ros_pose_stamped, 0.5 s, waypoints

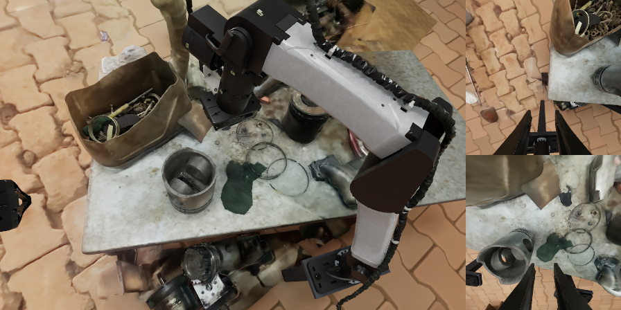R 343 -71 197, 13 4 -99, 21 -98 -1, 29. L 243 299 215, 41 -2 -91, -4 -100 0, 36. Camera 53 46 623, 43 -24 -87, -27 -96 13
right_pose: {position: {x: 0.3431, y: -0.0711, z: 0.1968}, orientation: {x: -0.992, y: -0.107, z: -0.068, w: 0.014}}
right_gripper: {position: 0.0293}
left_pose: {position: {x: 0.2435, y: 0.2992, z: 0.2146}, orientation: {x: 0.977, y: -0.017, z: 0.211, w: 0.005}}
left_gripper: {position: 0.0356}

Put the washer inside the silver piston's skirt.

right_pose: {position: {x: 0.3824, y: -0.0900, z: 0.1354}, orientation: {x: -0.999, y: -0.006, z: -0.044, w: -0.002}}
right_gripper: {position: 0.0295}
left_pose: {position: {x: 0.2437, y: 0.2992, z: 0.2145}, orientation: {x: 0.977, y: -0.017, z: 0.212, w: 0.005}}
left_gripper: {position: 0.0366}
